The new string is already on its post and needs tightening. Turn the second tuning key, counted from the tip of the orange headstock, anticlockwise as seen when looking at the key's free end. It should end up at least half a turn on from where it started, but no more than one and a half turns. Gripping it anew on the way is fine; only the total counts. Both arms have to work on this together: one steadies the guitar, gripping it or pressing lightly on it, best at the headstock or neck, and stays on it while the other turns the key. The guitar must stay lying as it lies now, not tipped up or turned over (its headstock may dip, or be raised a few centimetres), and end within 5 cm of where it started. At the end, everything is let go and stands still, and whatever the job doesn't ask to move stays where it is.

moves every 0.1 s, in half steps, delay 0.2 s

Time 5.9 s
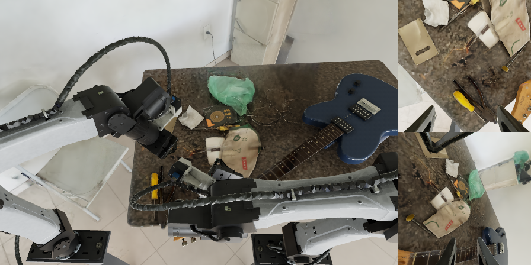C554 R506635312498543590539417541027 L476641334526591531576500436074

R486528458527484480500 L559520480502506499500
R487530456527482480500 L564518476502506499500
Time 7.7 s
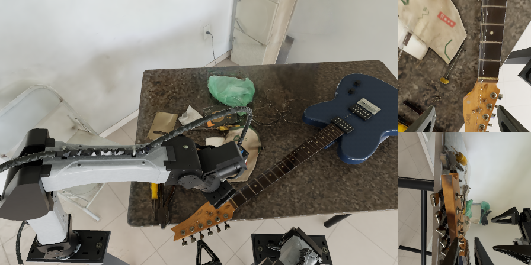C554 R498673277469515594488401511020 L513656309532592523558500418074

R508520480513492487500 L525508485
R508516485513494487500 L521508487
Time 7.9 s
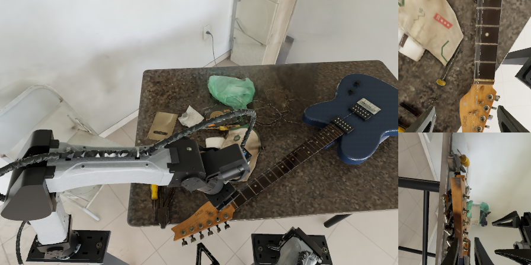C554 R498676275467514593486401510020 L514656308533591523558500418073

R506510487511496490500 L518506490
R505508490509498490500 L516506492503498501500
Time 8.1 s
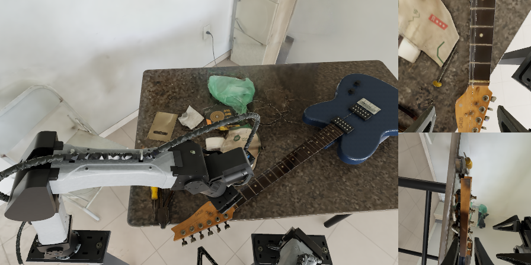C554 R498678273466513593484402508020 L516657306533592523557500418073

R506506492509496490500 L515504495
R506506492511496490500 L515506493
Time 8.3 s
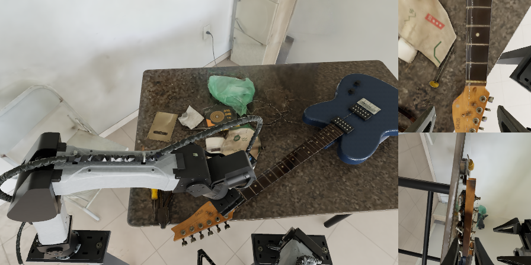C554 R498680272465513593483402507020 L517657305533592523557500418074

R508506491513496489500 L515506493503500501500
R506502494511498490500 L511506496
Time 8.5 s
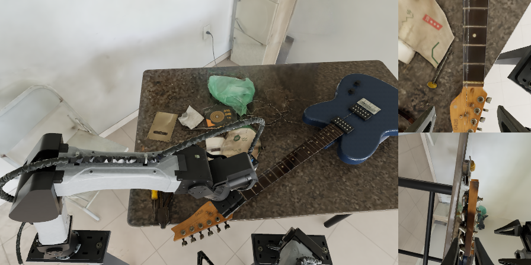C554 R498681272464513593483402507020 L518657305533591523556500417073

R508494497509498490500 L508504499
R507490502509500490500 L508502504
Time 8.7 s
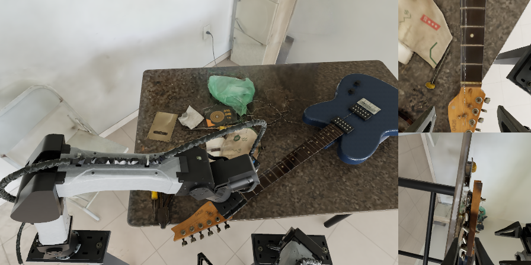C554 R498683271464512592482402506020 L518658304533592522556500417073

R507488502509500490500 L508502504
R507488502509500490500 L508502504
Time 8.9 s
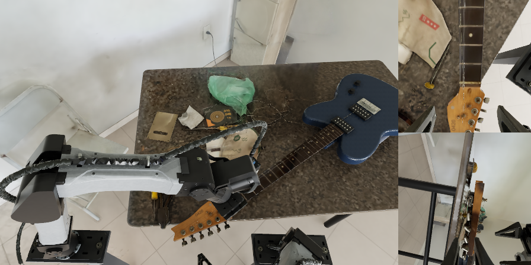C554 R498683271464512592482402506020 L518658304533592522556500417073

R507488502509498490500 L505502503
R505488503510498492500
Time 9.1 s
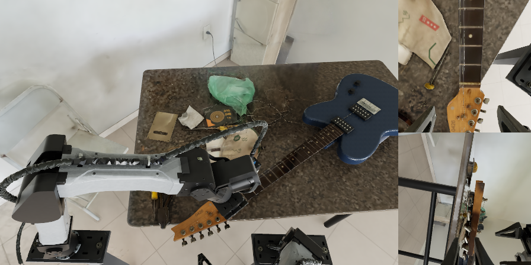C554 R499683271464513592482402506020 L519658304534591523556500417074

R505490503510498492500
R503492503508500493500
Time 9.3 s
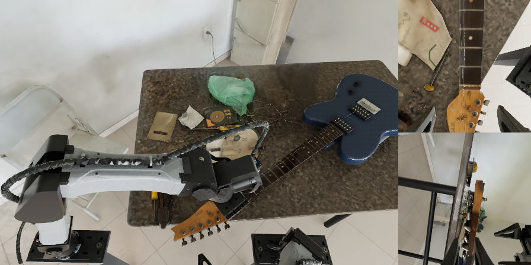C554 R499682270464512592481402505020 L519658304533591523556501417073

R503494503
R500496500 L496502499
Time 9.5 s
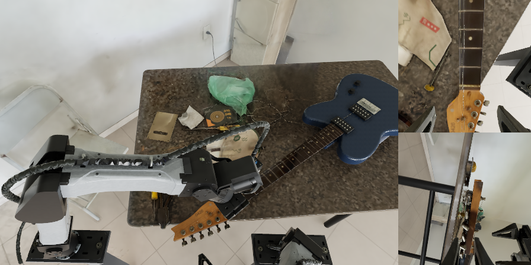C554 R499682271464510593479402503020 L520658304534591524556501417073

L496502499
L496502499
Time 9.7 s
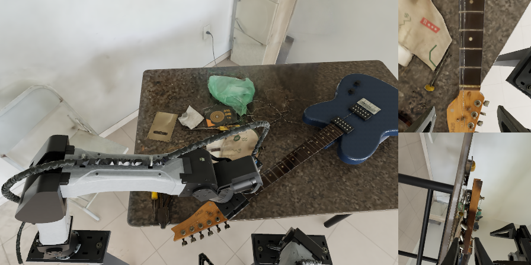C554 R499681271464510593478403502020 L520658304534591524556501417073

L496502499
L497502499
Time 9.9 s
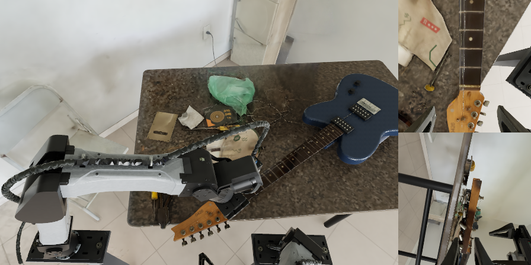C554 R499681271464510593478403501020 L520658304534591524556501417073

hold
R496506506499502503500 L509526501500500500494
R492508513501502504500 L520550504500502500494
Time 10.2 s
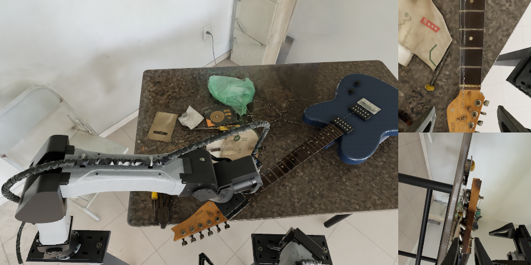C554 R499681271464510593478403501020 L519658304533591524556501417073

R490510520 L529566505500502500491
R488508521503504503500 L528570507498504501494
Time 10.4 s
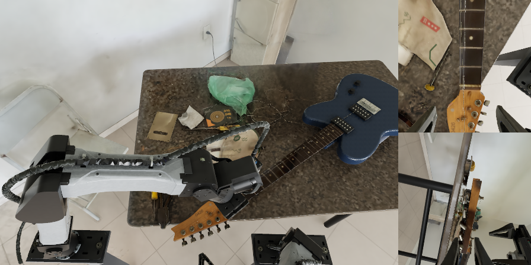C554 R499681271464509593478402501020 L520659304533591524556501417068

R486506520 L525560506
R487504513 L518536504
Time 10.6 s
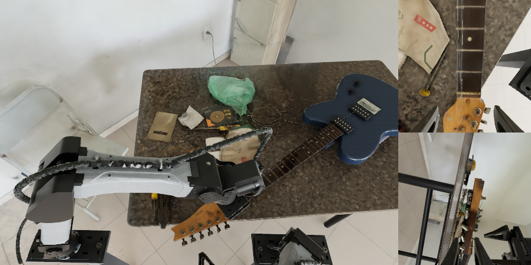C554 R499682272465508593478402501020 L522665305531592523556502417063

R489502510 L516526503501504496500
R489500510501498504500 L514526504
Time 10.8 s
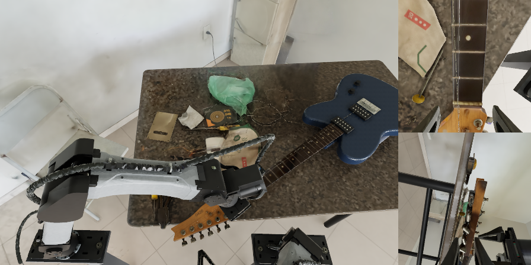C554 R499683273466508594478402501020 L523668305531592523556502417063

R489502512 L512530504
R491502511 L510534505
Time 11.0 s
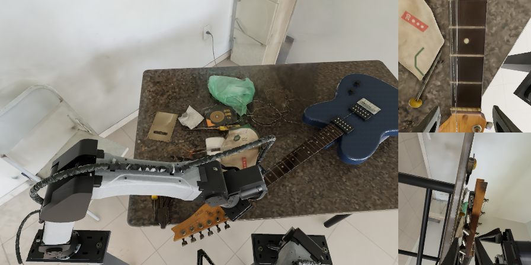C554 R498683274466508594479402500020 L525669305533591524556501417063

R491502510 L508532504
R491502510501500502500 L506530504
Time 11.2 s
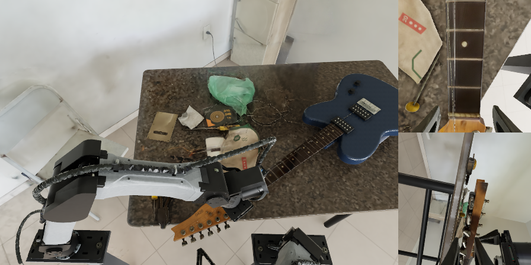C554 R498683274466507594479402500020 L526671305533591524556501417063

R491502510 L506528504
R491502510 L506526504
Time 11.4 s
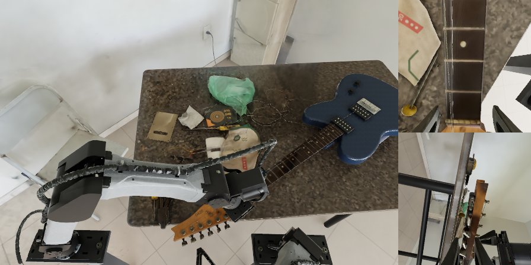C554 R498683275466507594479402500020 L526673305533592524556501417063

R492500507 L503522503
R494500506 L501516504
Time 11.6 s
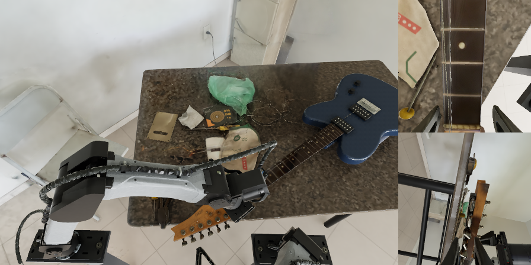C554 R498683275467507594479402500020 L527674306533591524556501417063

R493500504 L499512504498504501494
R493500504 L499510504498504501494
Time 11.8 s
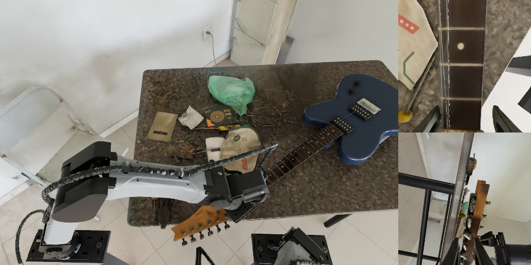C554 R497683275467507594480402500020 L527675306533591524556501417063

R495500504 L499512503498504501488
R497500503 L499510504497504499488
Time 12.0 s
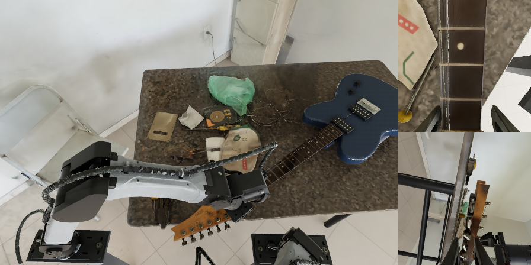C554 R497683276467507594480402500020 L527675306533591524556501417057

L499510503497502499488
L500508500497502499488
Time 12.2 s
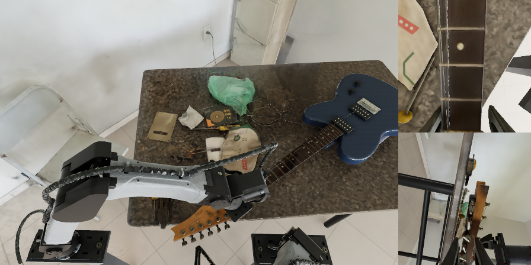C554 R497683276467507594480402500020 L527675306533591524556502417050

L501504497500502500488
L503502495500502500488
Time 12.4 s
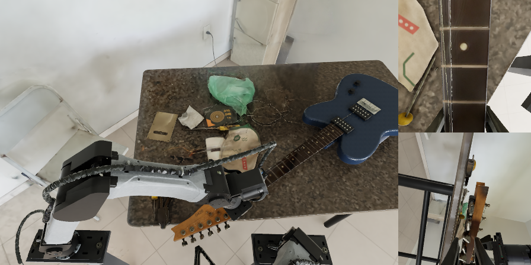C554 R497683276466507594480402500020 L527676307533592523556501417040

L503502495500502500494
L501502496500502500494
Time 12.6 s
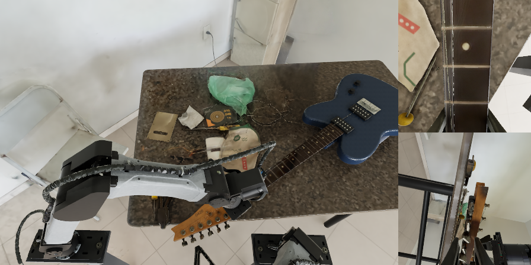C554 R497683276466507594480402500020 L527676307533592523556501417040

L501502497500502500494
L502502499500502500504
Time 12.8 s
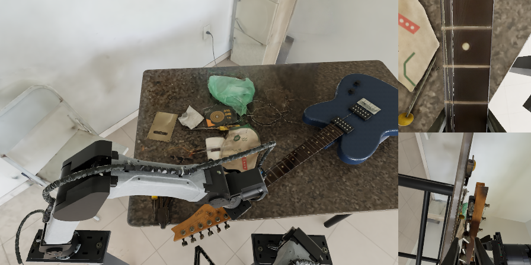C554 R497683276466507594480402500020 L527676307533592523556501417040

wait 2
R495500510503498503500
R491500518506494504500
R489500523508492504500
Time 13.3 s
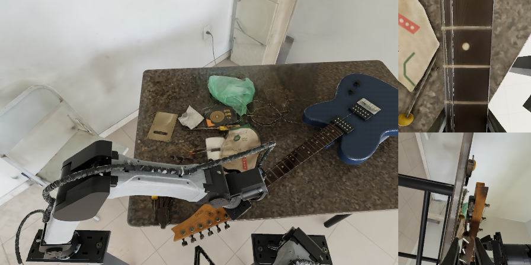C554 R496683276466506594480402500020 L527676307533592523556501417040

R489496518509490501500
R487494513507492502500
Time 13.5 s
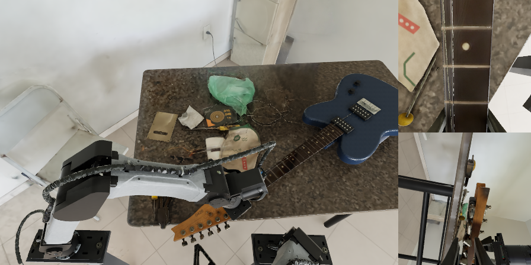C554 R496684278466505594482402498020 L527676307533592523556501417040

R487492511504494501500
R487492513
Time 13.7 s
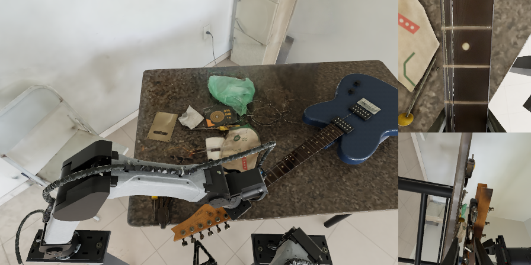C554 R495684280464503593483402496020 L527676307533592523556501417040

R490492514
R491494511
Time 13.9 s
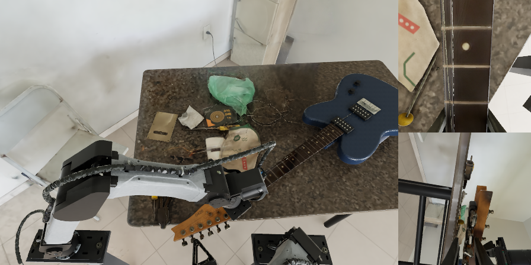C554 R495684281463502593483401496020 L527676307533592523556501417040

R493494504
R494494500
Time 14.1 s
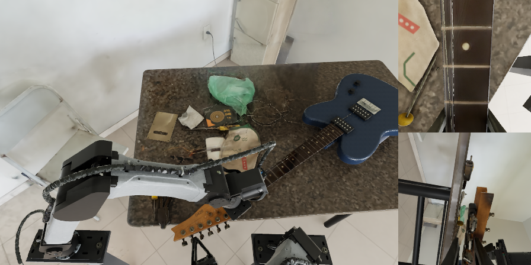C554 R494684283463502593483402495020 L527676307533592523556501417040

R495496497
R497496497
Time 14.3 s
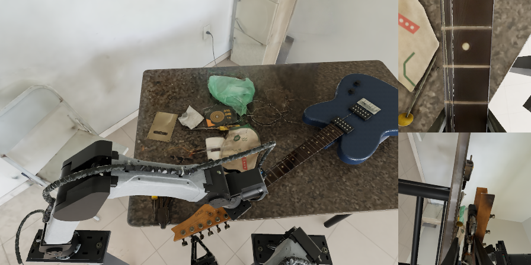C554 R494684283463502593483402495020 L527676307533592523556501417040

R497496497
R497496497
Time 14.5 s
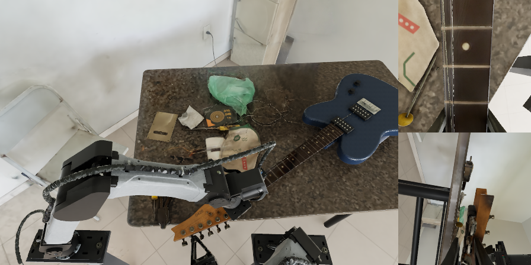C554 R494684283463502593483402495020 L527676307533592523555501417040

R497496497
R499496498
R499496498
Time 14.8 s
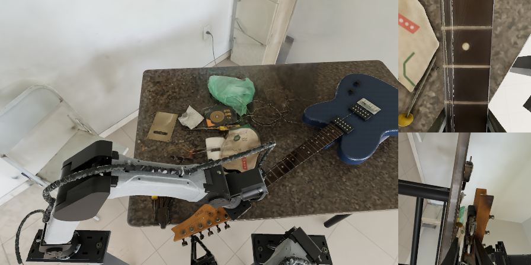C554 R494684283463502593483402495020 L527676307533592523555501417040

R499496498
R499496498
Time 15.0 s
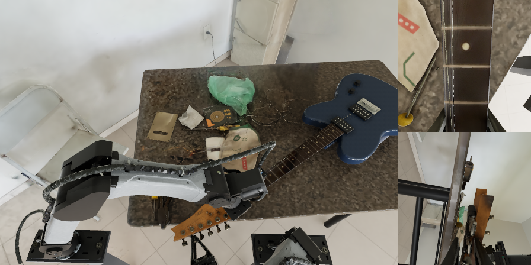C554 R494684283463502593482402495020 L527676307533592523555501417040

R499496498
R499496498
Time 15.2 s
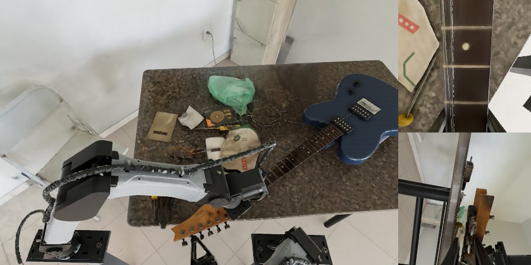C554 R494684283463502593482402495020 L527676307533592523555501417040

hold
hold
hold
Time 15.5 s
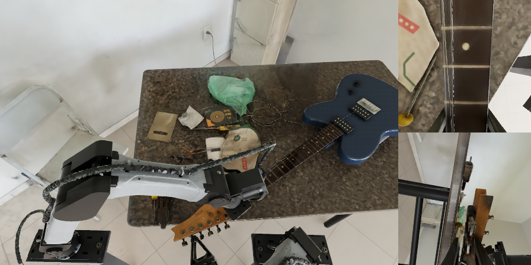C554 R494683283463502593482402495020 L527676307533592523555501417040

hold
hold
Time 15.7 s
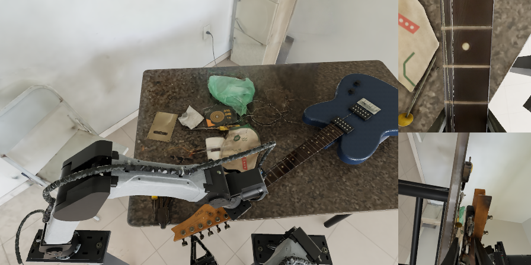C554 R494683283463502593483402495020 L527676307533592523555501417040

R500498500
R498496501
R500496500502500499495
R500498500502500499495
R500498500502500499491
R500500500502500499492
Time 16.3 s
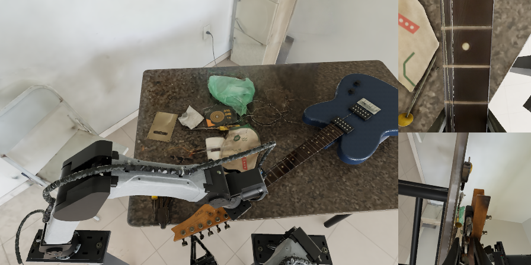C554 R494683283463502593482402495016 L527676307533592523555501417040

R500500500502500499494
R497496499504498494495
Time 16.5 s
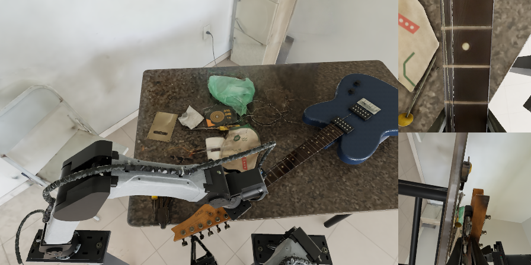C554 R494683283463502593484401496008 L527676307533592523555501417040

R498496501504498494495
R498496501506498492495
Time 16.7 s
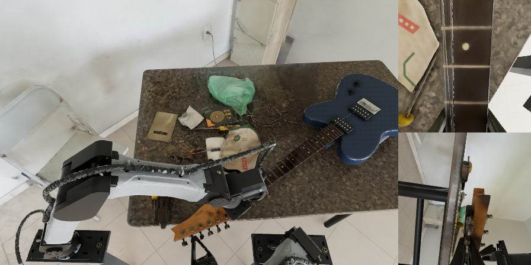C554 R494683283463502593486401497007 L527676307533592523555501417040

R497496499505498490505
R497496499521498451500
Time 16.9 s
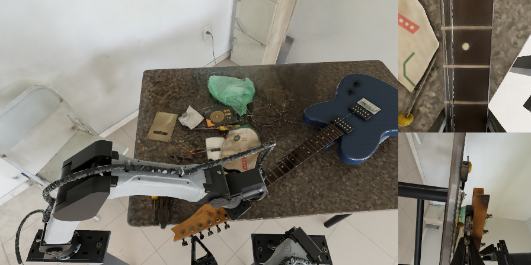C554 R494683283463502593487401497007 L527676307533592523555501417040

R497496499537496411500
R498496501553496376500
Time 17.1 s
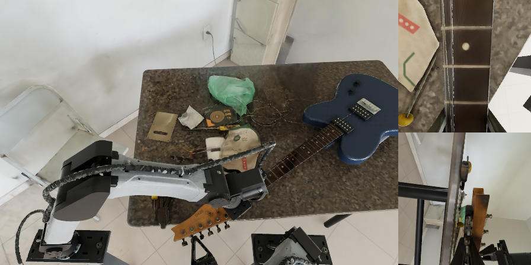C554 R494683283463502593485401496007 L527676307533592523555501417040

R498496501561494357500
R500496500568494340505
